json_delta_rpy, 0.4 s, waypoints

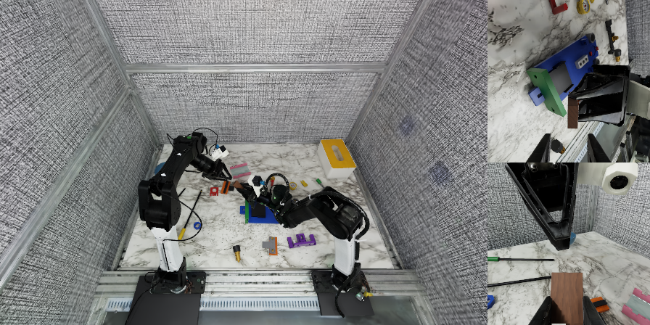R 332 70 162, 46 89 1, 89 -46 0, 25. L 353 127 204, -9 -72 -68, -32 -63 71, 30. Camera -138 52 897, 64 0 -77, 0 -100 -1

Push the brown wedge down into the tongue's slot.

{"right": {"position": {"x": 0.6, "y": -0.5, "z": 0.0}, "rotation": {"roll": 0.0, "pitch": -0.1, "yaw": -0.1}, "grip": 0.00}, "left": {"position": {"x": -0.8, "y": -6.6, "z": -4.3}, "rotation": {"roll": 0.7, "pitch": -1.4, "yaw": -0.4}}}
